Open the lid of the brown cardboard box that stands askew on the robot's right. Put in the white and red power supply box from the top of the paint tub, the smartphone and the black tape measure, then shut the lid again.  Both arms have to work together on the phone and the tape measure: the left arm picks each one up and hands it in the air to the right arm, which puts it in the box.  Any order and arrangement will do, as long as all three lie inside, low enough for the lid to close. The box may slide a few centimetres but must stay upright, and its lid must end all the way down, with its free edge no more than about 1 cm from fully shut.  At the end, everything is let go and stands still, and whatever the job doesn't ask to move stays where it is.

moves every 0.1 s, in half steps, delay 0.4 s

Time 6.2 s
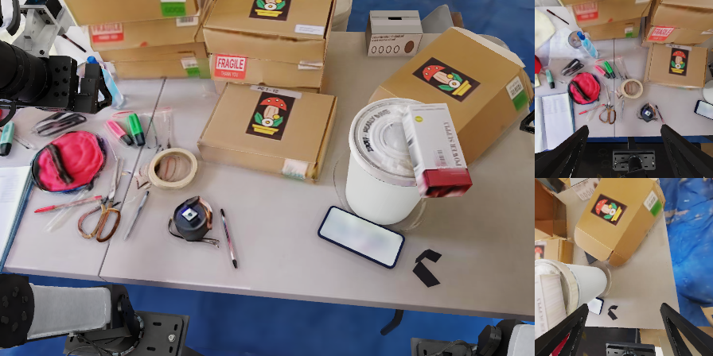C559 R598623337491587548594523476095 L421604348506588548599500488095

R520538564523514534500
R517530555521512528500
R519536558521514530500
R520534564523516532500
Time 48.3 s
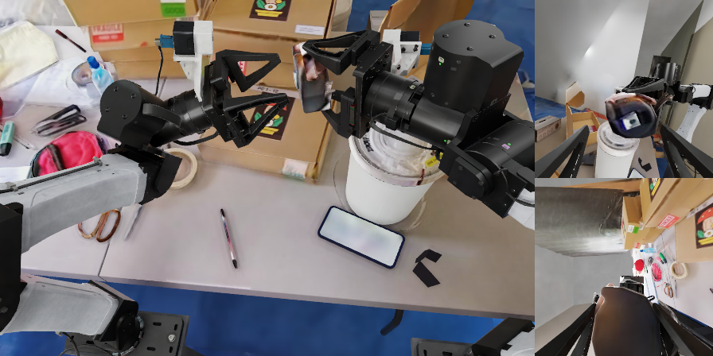C559 R507591344425515565510599488072 L497593342595472514509482402093

R553508511504504478490 L507580487493514529500
R553502513506504475490 L507580489493512529500
R558506519506506473490 L509580489495514529500
R571510528505508469490 L511582489497514532500
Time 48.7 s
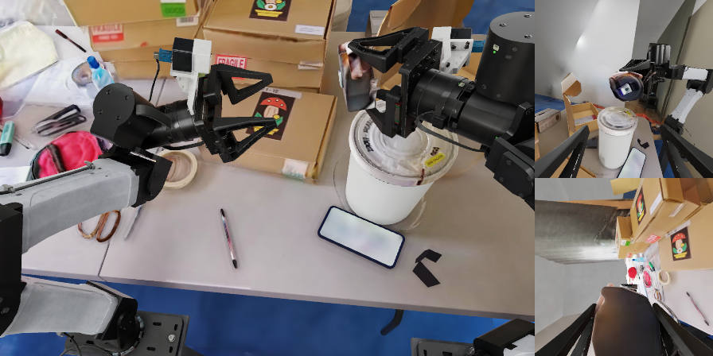C559 R522592345433524571519597485072 L494601340598483507504487401093

R554508521506506477490 L507566491494512527500
R552510521504506476490 L509572487492514527500
R558508523506506473490 L509578483493514529500
R573506532505510471490 L512586481493516533500
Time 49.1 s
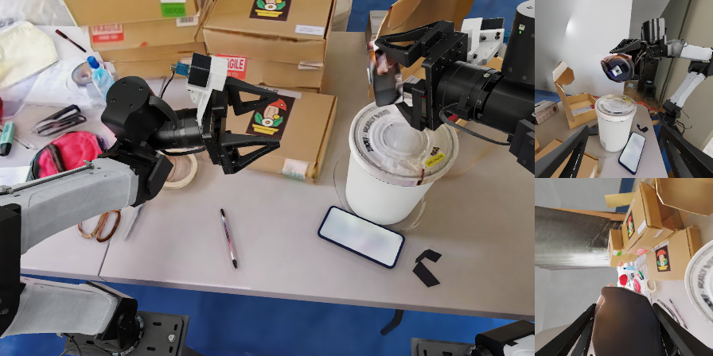C559 R532594349441532575529594483072 L495609339600494502501492400093

R560502523506508477490 L509574483490514527500
R556506523506508475490 L506584481489514529500
R561510529505510471490 L506592479489514531500
R574510537505512467490 L508596477491516535500
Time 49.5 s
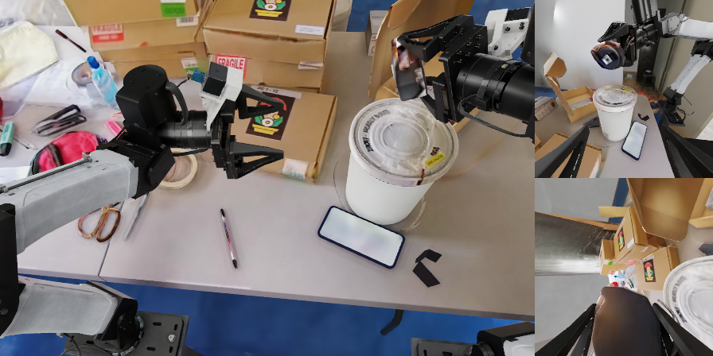C559 R544597354452539579541589480072 L498616338600506497497498400093

R583516547505516465490 L508598477491516537500
R581518547503516464490 L506600477493514539500
R575520547503514464490 L504602476491514539500
R573522550501512464490 L504602474493514539500
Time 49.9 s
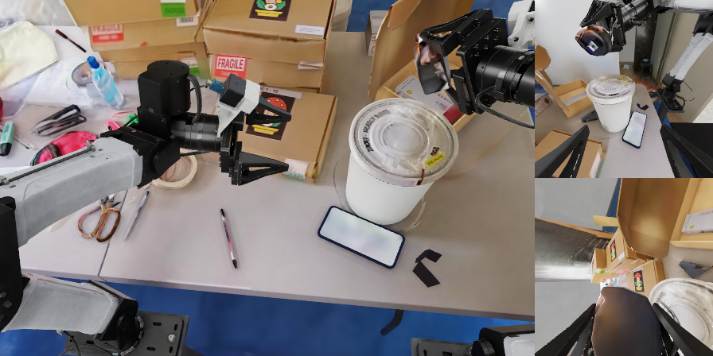C559 R552599358460543581548585478072 L499622337598516491491501400093

R573524554501514462490 L502602474494514541500
R571524554501514462490 L501598472493514539500
R567526556499512462490 L502596474493514539500
R566526560501512462490 L504596474494512541500
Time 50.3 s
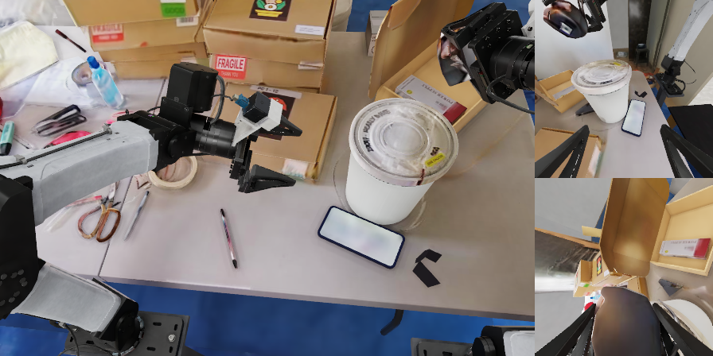C559 R563604366475550583559576472072 L503631336594531486483505402093

R564524562501514462490 L504594476494512541500
R560526565501514462490 L504594476494512541500
R559524571501514462490 L504596476494512541500
R557522573503512462490 L504598476494512541500
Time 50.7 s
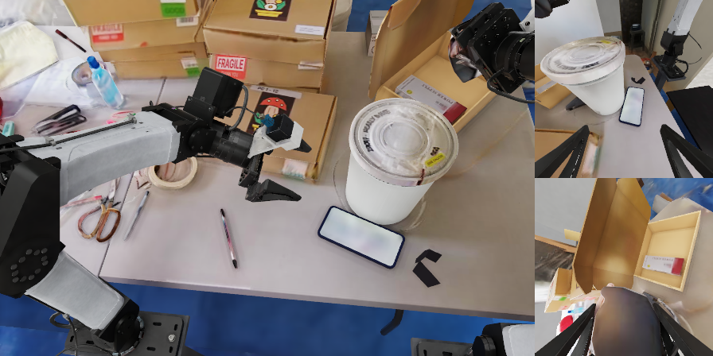C559 R573611374489557581569563465072 L506642334587545481475508403093

R557522575501512462490 L500590476493510537500
R555524573501512462490 L498582478493508535500
R555524573501514462490 L494574480491506533500
R541510551503510472490 L490558481488504527500
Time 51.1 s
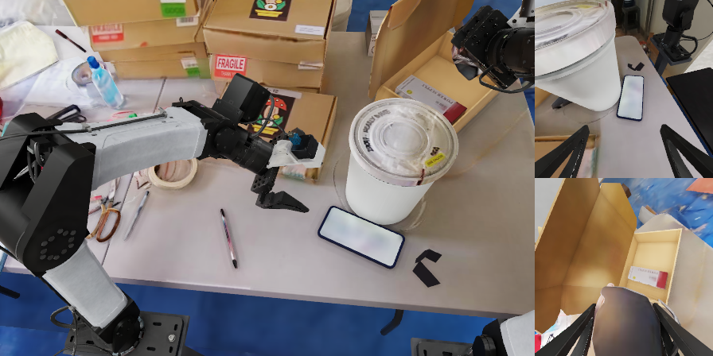C559 R581621385505563578577547457072 L511653333577560478466509406093

R539512551501510472490 L482546480486500521500
R539512555501510470490 L476538478484498518500
R543520570499512464490 L476532476483498516500
R535518551499510472490 L478532476481500514500
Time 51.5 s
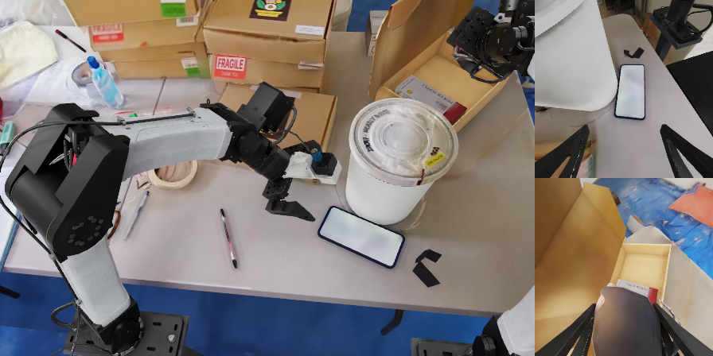C559 R588629395519565574581532451072 L514661333569569478460510409093

R534526547497510472490 L478530474481500514500
R539524549497510470490 L478530474481498514500
R544524564497512468490 L480530476481498514500
R538534563497510472490 L480530476481498514500
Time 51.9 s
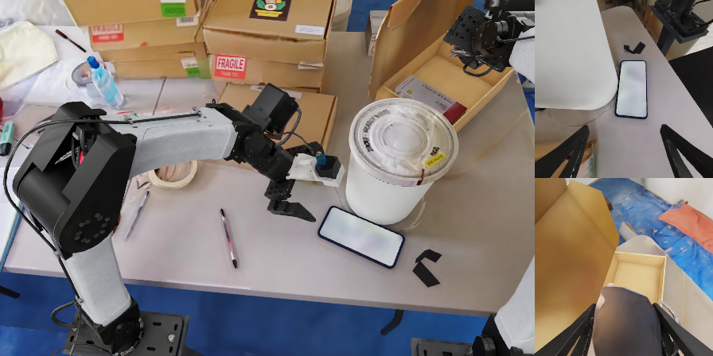C559 R592633403528564572582522448072 L514661333568570478460511409093

R531540549496510476490 L480530476481498514500
R525536536498508480490 L480530474479498514500
R521522532501506484490 L480530474479498514500
R518506524503506488490 L482526476481498512500
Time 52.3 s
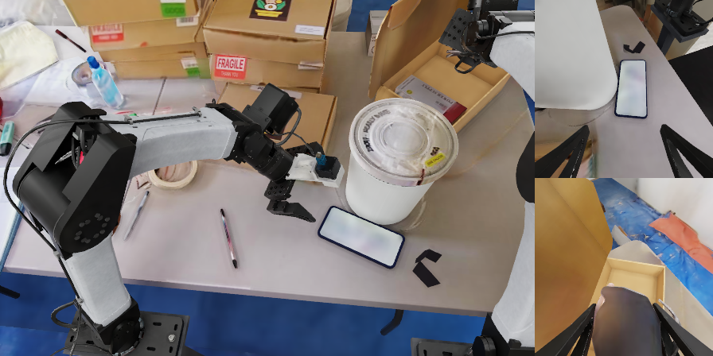C559 R598641413540562568582509444072 L514662333568570479460511409093

R514498523505504489490 L484522479485498509500
R512498519505504491490 L484522479485498509500
R512504517505504493490 L484522479485498509500
R510508517503504494490 L484522479485498509500
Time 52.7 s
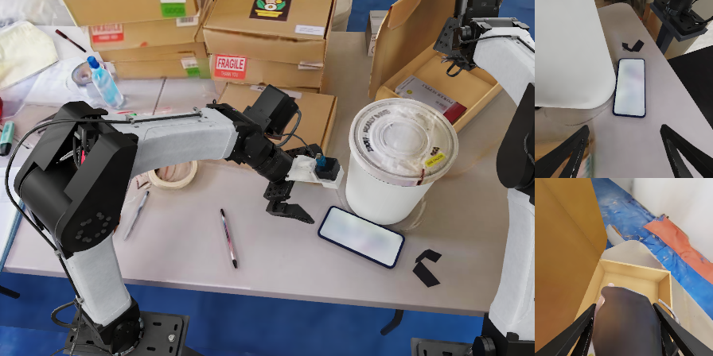C559 R600648417544562565582503442072 L513663333567571477460509409093

R509510515503504494490 L484522479485498509500
R510508517503504494490 L484522479485498509500
R509506515503504494490 L486520481485498509500
R509500513503502494490 L488518483487500507500
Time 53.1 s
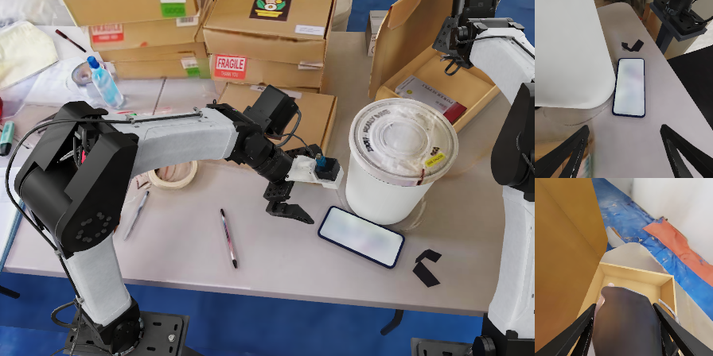C559 R600650420545561565581502442072 L513663333567571477460509409093

R509496507503502494490 L491512487490500505500
R509492505504502496490 L495506490494500501500
R509492505506504495490 L497502494
R509492505506504495490 L497502494
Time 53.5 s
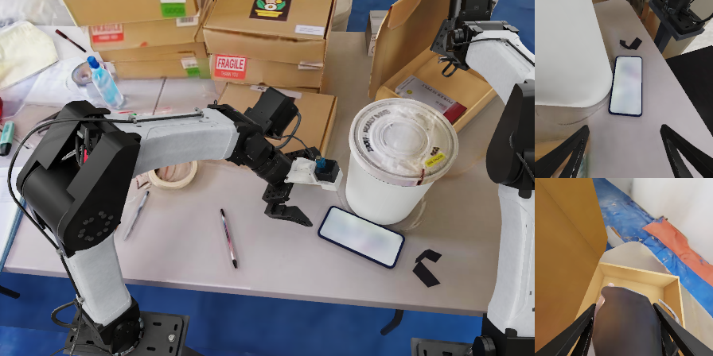C559 R600652422546561565581501442072 L512664331565572475460504408093

R509492505506504495490 L497502494
R508492503504504496490 L497502494
R508494503504504496490 L497502494
R506494503 L497502494
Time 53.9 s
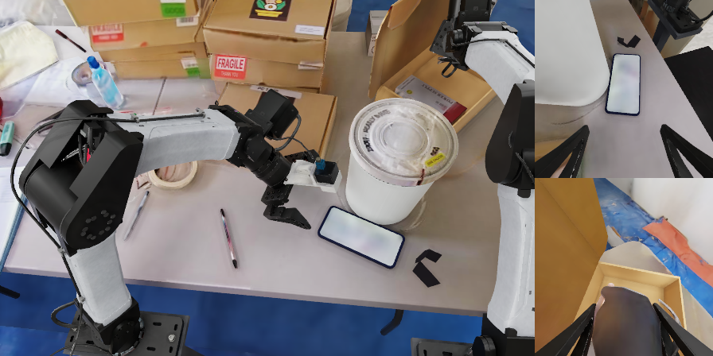C559 R601653422546561565581501442072 L511665331564572474460503408093

R506496503 L497502494
R506496503 L497500494
R506494503 L500498496
R504496504
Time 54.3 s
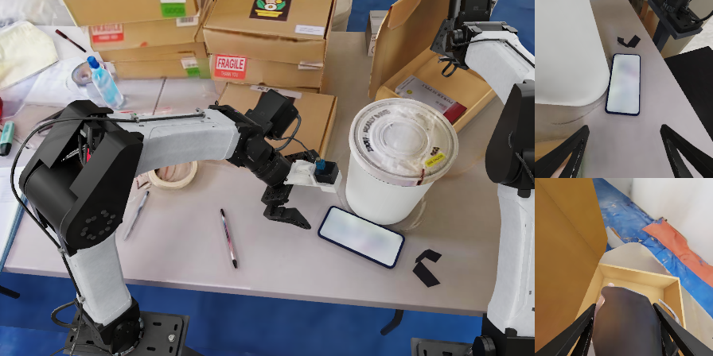C559 R601652422546560565581501442072 L511665331564573474460502408093

R506496503
R506496503
R506496503
R506496503
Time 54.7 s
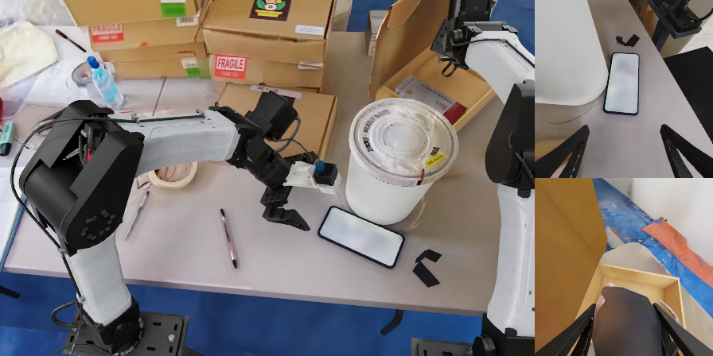C559 R601652422546560565581501441072 L511666330564573474460501408093

R506496503
R504496502
R502498502
hold
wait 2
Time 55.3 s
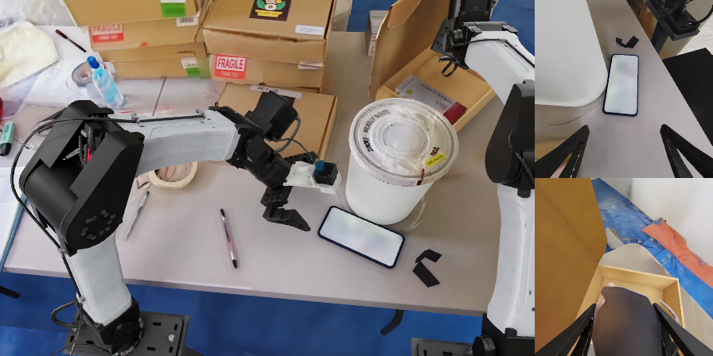C559 R601652422547559565581501441072 L511665330564572473460501408093

R505512510496496500490 L506506503
R508524519494494503490 L512512505
R510536523490490505490 L519518508
R510550519487488507490 L523520510
R507564505483486508490 L529524505
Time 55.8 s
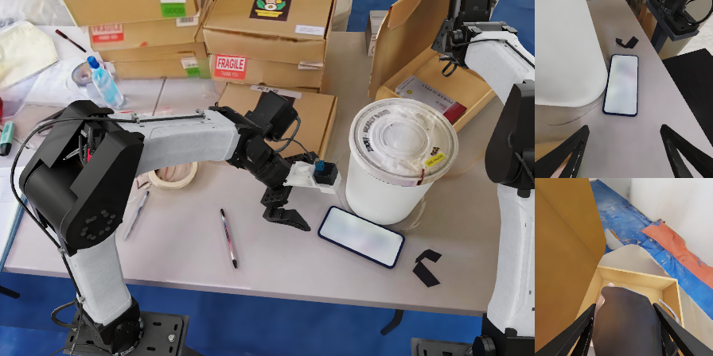C559 R602652423548559565580501441072 L511665330564572473460501408093

R506574495483488510490 L532524503
R501582490481486510490 L534524503506498497500
R497586490483486510490 L532528501
R495576490485488509490 L522524502
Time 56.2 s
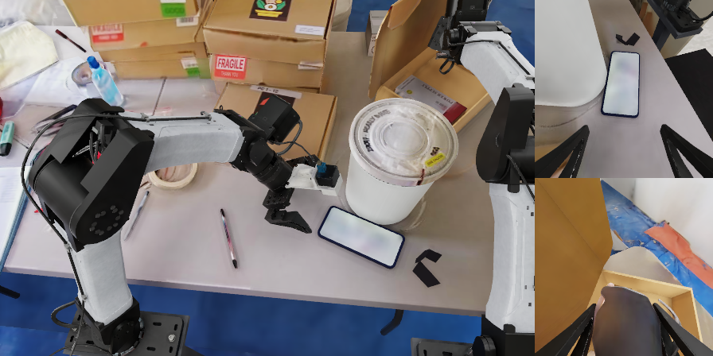C559 R602655428545559567583501444072 L512669330563572472461499408093

R495574490487488509490 L518528502
R497568490489490507490 L514530503
R499562492489490507490 L514532503
R499550492491492507490 L510526501
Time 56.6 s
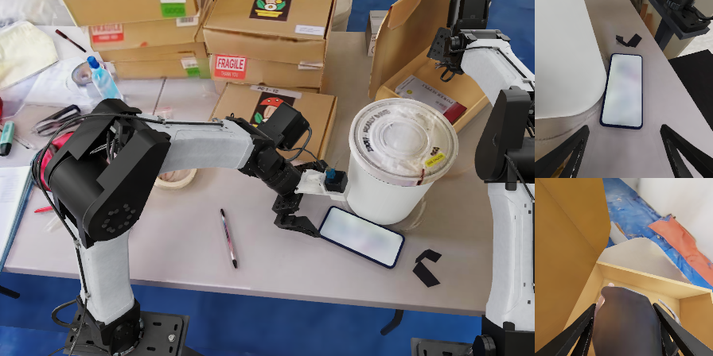C559 R602664428541564566585500447072 L517672329565571471460499408093

R499548492493494507490 L510526503504498504500
R501538492494496505490 L511524505506498503500
R501534494496496504490 L510528503506498503500
R501536492496496504490 L510528503506500503500
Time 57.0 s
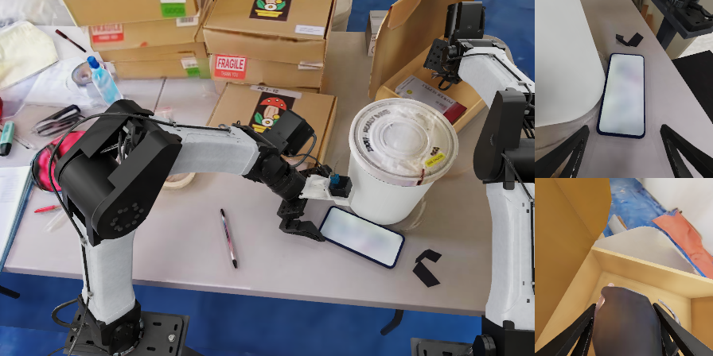C559 R602671428537567564587499450072 L519675328565570471460499408093

R501542490494496505490 L508528503506498503500
R501542488492498505490 L507526505506498503500
R501534488492498505490 L507524505506498503500
R501530488494498505490 L505524508506498503500
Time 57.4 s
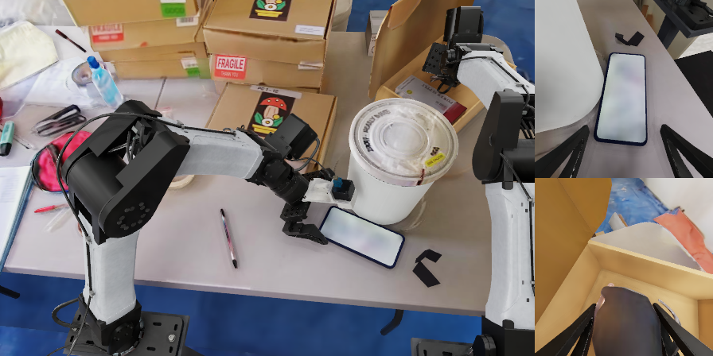C559 R602673428536567565587500451072 L520677327565570471460499408093

R501524490494498505523 L503522506507498505500
R501522490494498505523 L501518506507498505500
R501524488494498505516 L501514506507498505500
R501528484490498505500 L501514506506498503500
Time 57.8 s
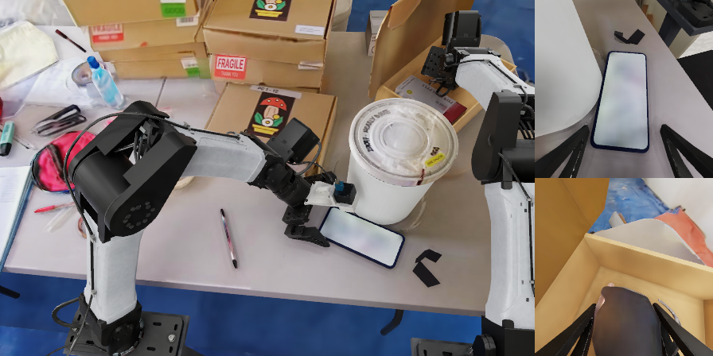C559 R602675428536567565587500452072 L521679327566570471460499408093

R500532480488498505500 L501514506506498503500
R500534478486498505500 L501514506506498503500
R500534478486498505500 L501512506505498506500
R500534478486498505500 L501512506505498506500
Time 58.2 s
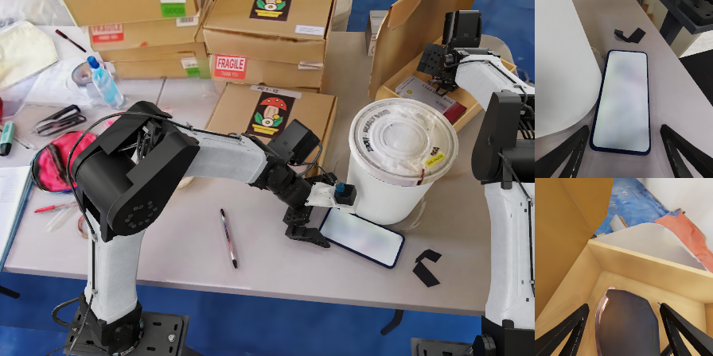C559 R602674429536565567587501452093 L521679327565570471460499408093

R500534478486498505500 L501512506505498506500
R500534478486498505500 L501512506505498506500
R500534478486498505500 L501512506507500505500
R498532480488498505500 L501512506507500505500
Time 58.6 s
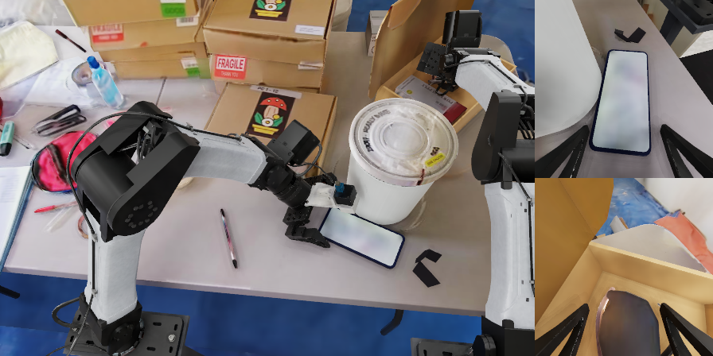C559 R602674430536565567587501452093 L521680327566570471460500408093

R496526482490498505500 L501510506504500504500
R495516488494498503500 L501508506
R495504494 L501508506
L501506506
L501506506
L501506506
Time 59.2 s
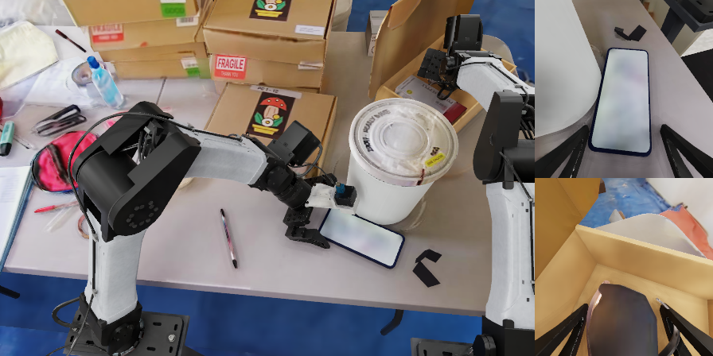C559 R602678427535569564588500452093 L521680327565571472461499408093

L501506506
L501506506
R498496498 L503506506
R498496498 L503504506
R498496498 L503504506
R498496498 L503504506
R498496498 L503504506
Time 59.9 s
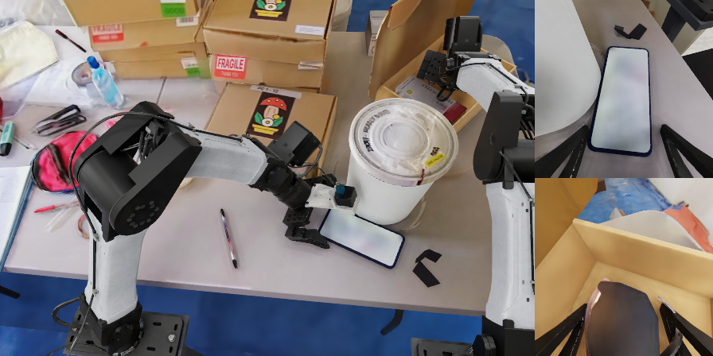C559 R602679427534569564588501452093 L521681327565571472461499408093

R498496498 L503504506
R498496498 L500504504
R498496498
R498496498
R500496498
R500496498 L499502494
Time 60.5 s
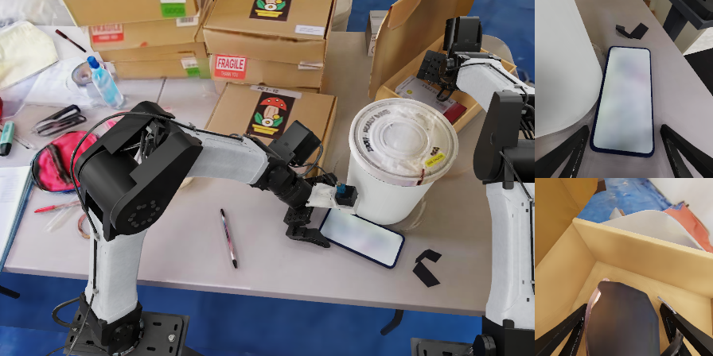C559 R602679427534569564588501452093 L521681327565571473461500408093

L501502488
L501502488500498502492
L499500488500500502492
L497500490500500500483
L495500492500498500483
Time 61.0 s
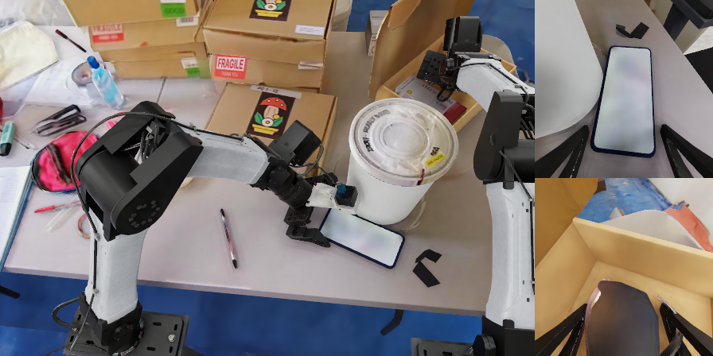C559 R602679427534569564588501452093 L522681328565571473461501408093

L493500493500498500483
L493502493500500500483
L493502493500500502492
L493502493500500502492
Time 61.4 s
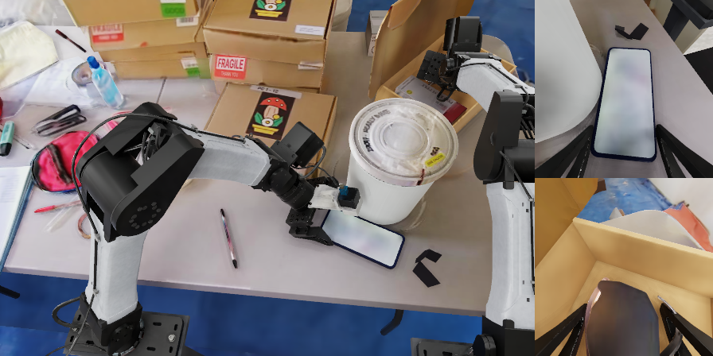C559 R602679427534569564588501452093 L522681327565572473460501408077

R502476498 L489488489500500502492
R501454494 L483474488
R499422490 L476454482
R497394490 L470434479
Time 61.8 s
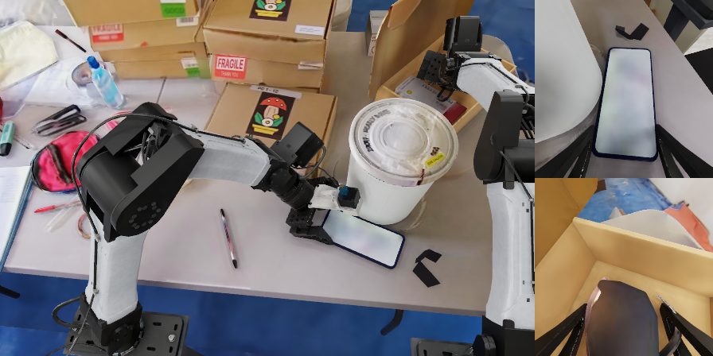C559 R602679427534569564588501452093 L522681327565571473461501408077

R493378487508500501500 L467410469497498494490
R490370483512498505500 L471388465495498484490
R479382470517496511500 L476374452489492469490
R468400457519492514500 L481368444484488455490
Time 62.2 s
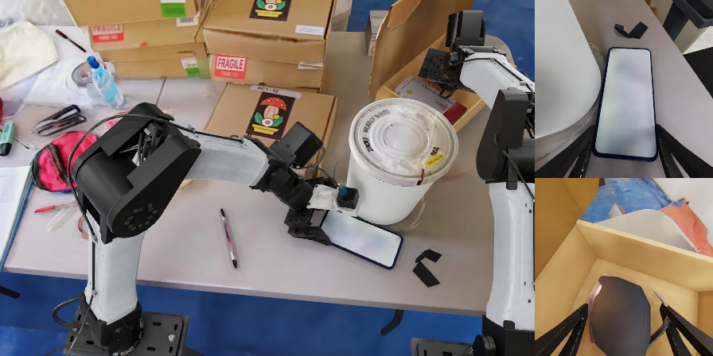C559 R602674424534572561588499452093 L520680326563573474461500408077

R457416452522490520500 L484368431477486446490
R454414462530490523500 L494364432474484438490
R451406470534490525500 L501358444476484434490
R451400472539490527500 L504354451476484432490
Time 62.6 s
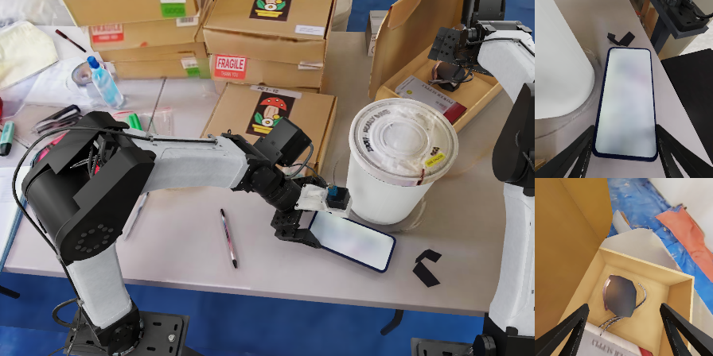C559 R599655416530571563589503455093 L513668319565572475465499406077

R449396472539490527500 L503354468476484432490
R449398470539490527500 L500356476476484434490
R449400470537490527500 L495360492474484436490
R447404467537488529500 L488362505474482438490
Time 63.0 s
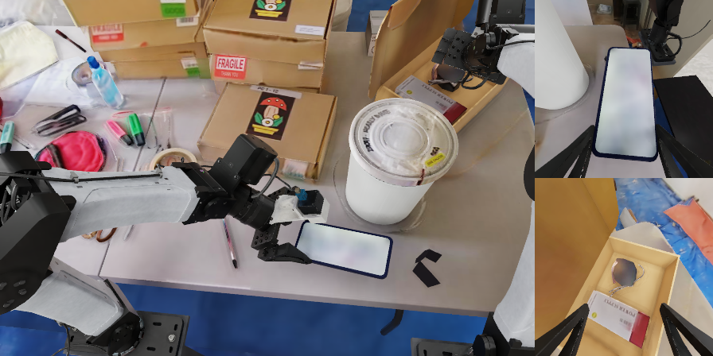C559 R594647406521571568590513458093 L508659310579558477476495403077

R443404467535488529500 L486366519477482442490
R441404465535488529500 L482368526477482444490
R441406467535488527500 L481374532479484446490
R441412469533486527500 L477380536481484449490
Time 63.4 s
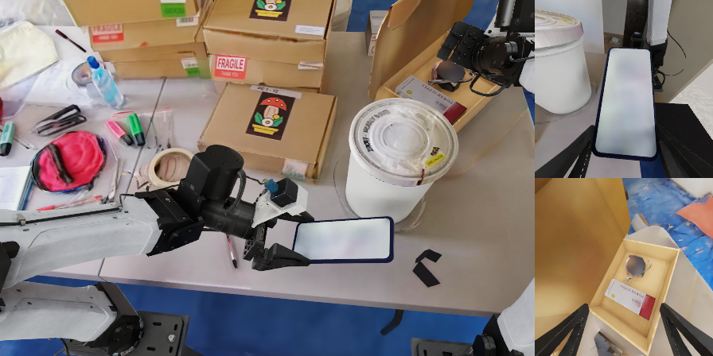C559 R587633394509563577589530465093 L506646308593534484490482402077

R454430482526488522500 L480394526490490457490
R450434484526488522500 L480400528490490459490
R446436479524486524500 L477406532490490461490
R450444482522488522500 L478418528493490467490
